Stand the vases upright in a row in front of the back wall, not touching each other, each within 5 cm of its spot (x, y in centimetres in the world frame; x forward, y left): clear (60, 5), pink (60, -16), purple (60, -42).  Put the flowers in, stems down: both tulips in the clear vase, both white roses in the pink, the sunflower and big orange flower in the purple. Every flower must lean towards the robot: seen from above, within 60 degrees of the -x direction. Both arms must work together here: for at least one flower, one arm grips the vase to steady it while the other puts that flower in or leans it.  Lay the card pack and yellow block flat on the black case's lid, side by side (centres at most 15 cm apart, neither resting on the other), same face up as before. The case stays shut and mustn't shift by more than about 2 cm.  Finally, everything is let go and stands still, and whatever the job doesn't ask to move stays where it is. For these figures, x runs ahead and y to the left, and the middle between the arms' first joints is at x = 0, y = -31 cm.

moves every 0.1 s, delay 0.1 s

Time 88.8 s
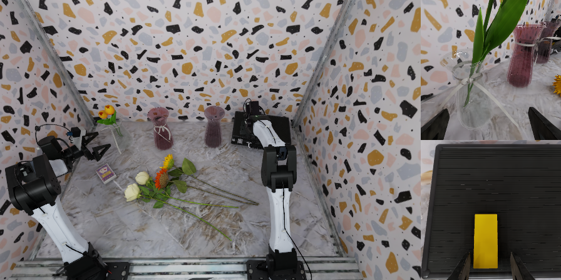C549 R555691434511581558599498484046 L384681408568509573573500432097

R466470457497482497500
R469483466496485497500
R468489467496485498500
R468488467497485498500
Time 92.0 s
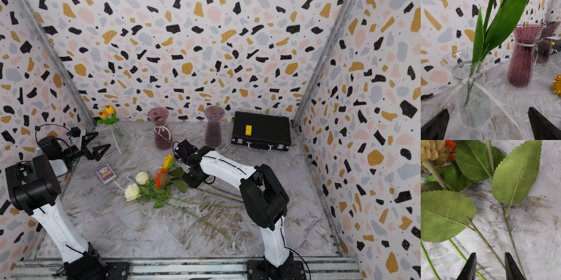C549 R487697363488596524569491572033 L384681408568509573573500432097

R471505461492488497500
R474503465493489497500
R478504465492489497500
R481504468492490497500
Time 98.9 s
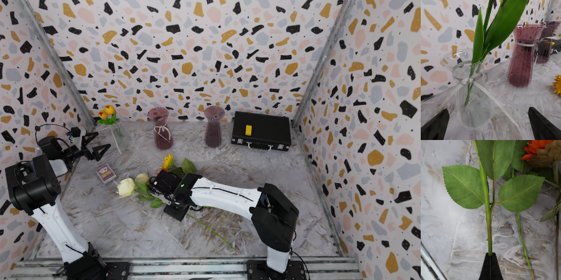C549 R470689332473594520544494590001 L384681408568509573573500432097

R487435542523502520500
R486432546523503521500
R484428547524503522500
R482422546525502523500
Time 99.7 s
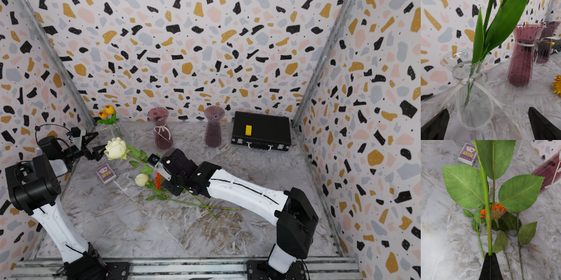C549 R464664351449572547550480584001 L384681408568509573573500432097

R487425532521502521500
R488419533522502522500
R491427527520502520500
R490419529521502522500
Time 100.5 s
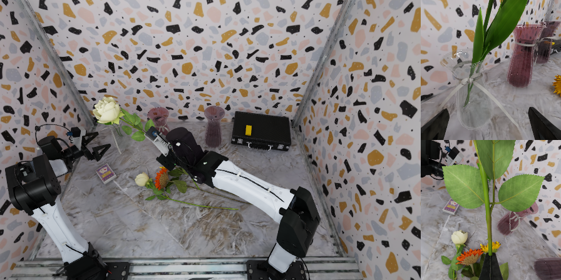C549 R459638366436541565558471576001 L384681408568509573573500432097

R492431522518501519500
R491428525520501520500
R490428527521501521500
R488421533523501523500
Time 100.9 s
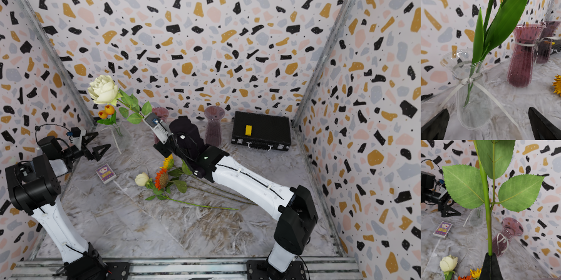C549 R456624372432522570563469571001 L384681408568509573573500432097

R488417539525501525500
R493432527520501520500
R494432527521501520500
R491435533521501520500
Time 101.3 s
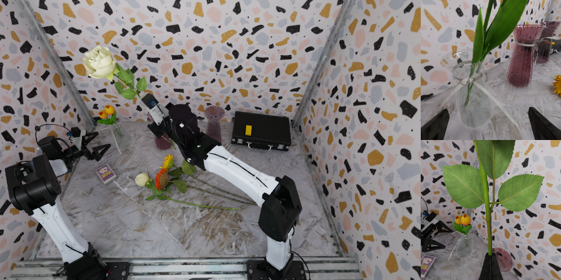C549 R452610384431499573569469565001 L384681408568509573573500432097

R486430546524501522500
R491446541520502518500
R497463527514502512500
R501472512510501508500
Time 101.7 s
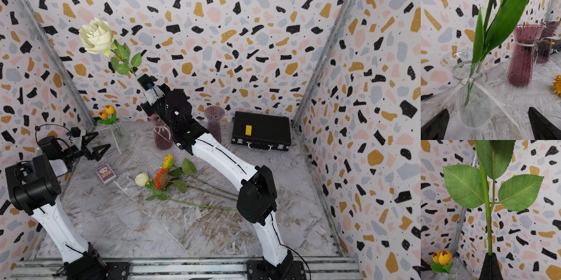C549 R446598398434477572575470559001 L384681408568509573573500432097

R502470505509500508500
R504471504509500507500
R504478507508501506500
R504483509506501505500
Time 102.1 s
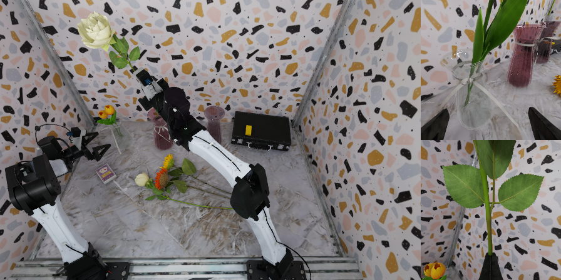C549 R445594400435471570576470558001 L384681408568509573573500432097

R503485510506501505500
R503486508505501505500
R504486505504501504500
R505488502504501503500
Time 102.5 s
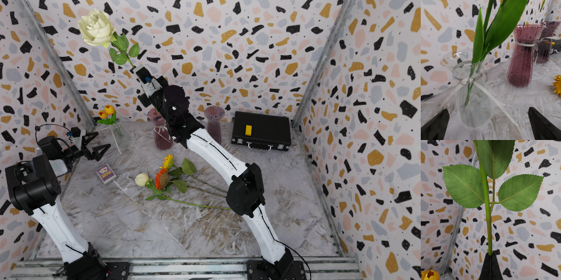C549 R444593403436468569576470557001 L384681408568509573573500432097

R506488501503501503500
R506489501503501503500
R506489502503501503500
R506490501503501503500
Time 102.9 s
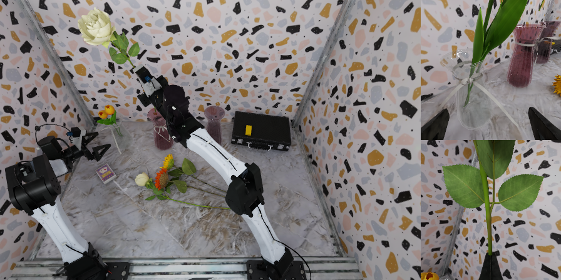C549 R444592403436467569577470557001 L384681408568509573573500432097

R505492501502501502500
R502496500
R500497499
R500498499
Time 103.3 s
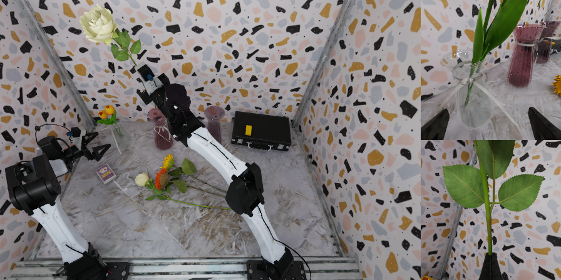C549 R445590404437465569578470556001 L384681408568509573573500432097

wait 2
R499502500
R499502500
R499502500
R499502500
R499502500
R499502500
R499502500
R499502500
R499502500
R499502500
R499502500
R499502500
R499502501
R496516506499500499500
R493529511497500498500
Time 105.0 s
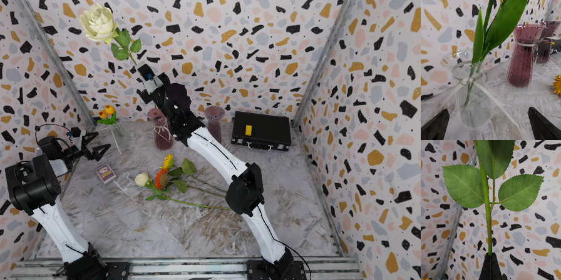C549 R445589403437464569578470555001 L384681408568509573573500432097

R493528511497500498500
R493534513497501498500
R495534513498501499500
R497529511
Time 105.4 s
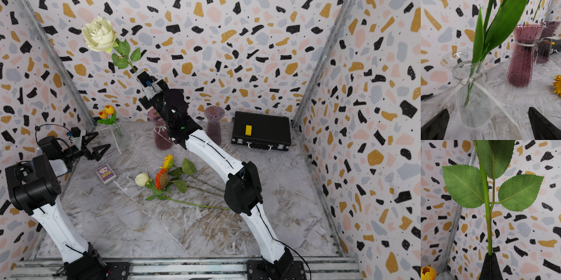C549 R443600407436469570577470556001 L384681408568509573573500432097

R497532512499501500500
R498534513
R500529512499501501500
R501532512
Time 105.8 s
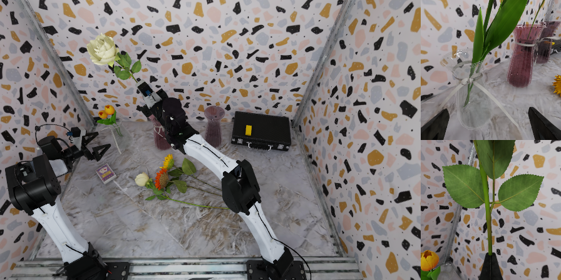C549 R440612409435472571576469557001 L384681408568509573573500432097

R502534512500501501500
R503529511
R503531511
R503533511
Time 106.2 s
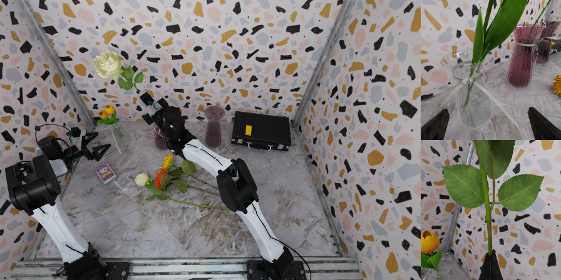C549 R439624412435474572576469557001 L384681408568509573573500432097

R504529509501501503500
R504530509
R504527508501501503500
R505518506502500503500
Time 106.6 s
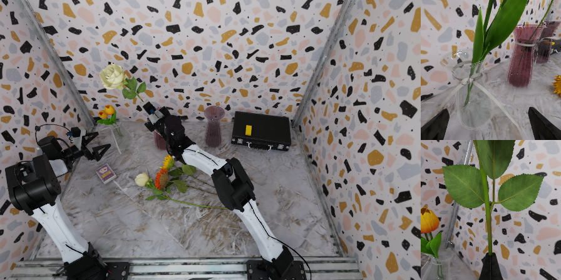C549 R439636415436475572576469557001 L384681408568509573573500432097

R505516506502500503500
R505513506502500503500
R505512505502500503500
R504509504
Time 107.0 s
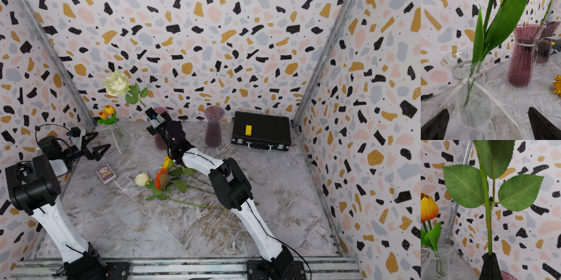C549 R439642416436474572577469556001 L384681408568509573573500432097

R504509504
R504507504
R503509504
R503512504
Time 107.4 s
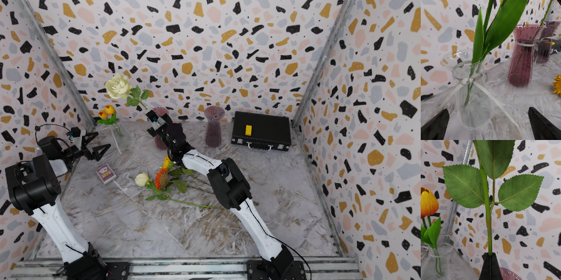C549 R439645416436472572577469556001 L384681408568509573573500432097

R503513505
R503513505
R503511504
R502509503
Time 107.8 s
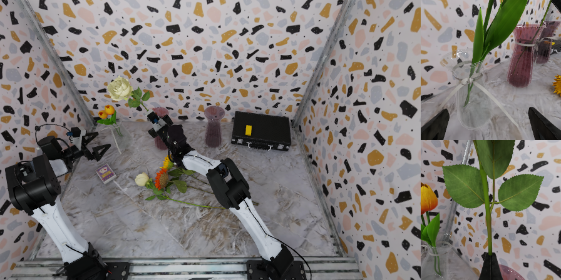C549 R439647417437471572577469555001 L384681408568509573573500432097

R501507502498500500528
R501506502498500500528
R501506502498500500518
R501506502
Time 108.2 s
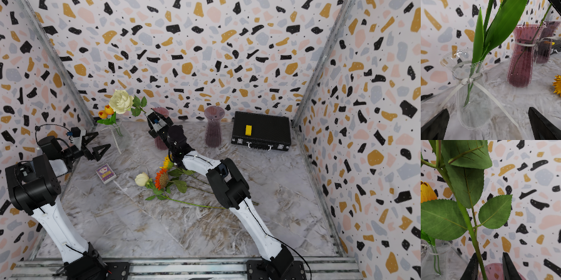C549 R440647417437471572577469555028 L384681408568509573573500432097

R501505502
R501505502
R501504502
R501504502
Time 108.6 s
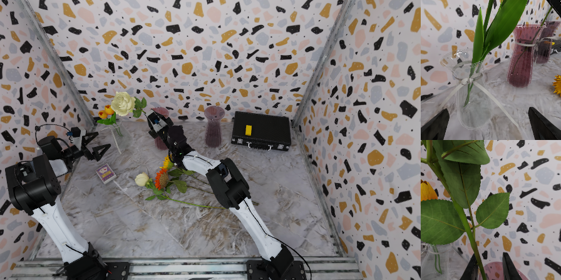C549 R440648417437472572577470556028 L384681408568509573573500432097

R501502501
hold
hold
hold
